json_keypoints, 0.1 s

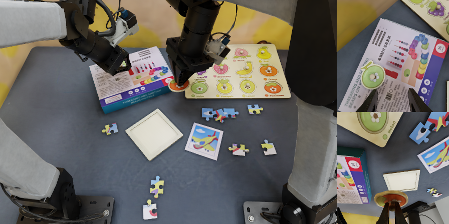R 291 0 121, -17 23 -96, -84 -54 2, 9. L 372 159 97, 41 -34 -85, -67 -74 -3, 44. Camera -84 0 564, 54 5 -84, 4 -100 -3
{"right": {"points": [311.3, -28.0, 236.2, 303.2, 7.9, 121.1, 278.5, -7.9, 121.6]}, "left": {"points": [322.8, 198.9, 198.9, 350.2, 134.9, 96.0, 393.4, 182.3, 98.0]}}

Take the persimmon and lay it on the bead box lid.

{"right": {"points": [311.3, -28.1, 236.2, 301.3, 6.5, 121.1, 280.7, -6.7, 121.5]}, "left": {"points": [248.1, 192.7, 189.3, 277.1, 94.9, 115.1, 336.8, 144.7, 113.5]}}
